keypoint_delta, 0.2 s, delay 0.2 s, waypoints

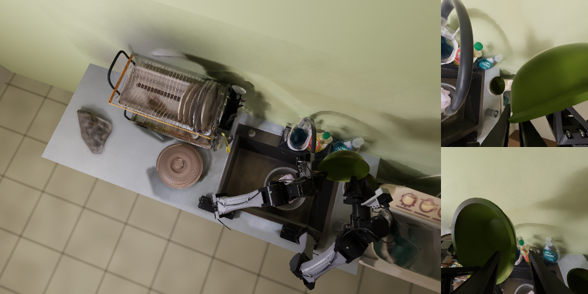R 508 1001 105, 10 9 99, 94 33 -13, 47. L 397 1053 135, 84 36 42, 48 -84 -24, 14. Camera 1535, 0 97 22, 100 0 0

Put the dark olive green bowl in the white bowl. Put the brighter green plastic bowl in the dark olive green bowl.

R502499502541513494458484505 L500500500494512504507489497
